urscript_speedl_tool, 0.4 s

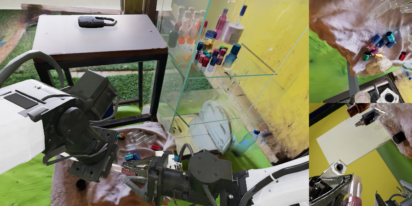R -15 423 183, -94 23 27, 6 85 -52, 33. L -52 416 193, 31 94 13, 24 -22 95, 15. Camera 568, 8 71 70, 99 -12 0

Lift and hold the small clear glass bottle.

speedl(in_tool([-0.005, -0.001, 0.003, 0.17, 0.52, -0.31]), a=5) # right
rq_move(161) # right
speedl(in_tool([-0.003, -0.002, -0.001, 0.00, -0.01, 0.00]), a=5) # left
rq_move(255) # left
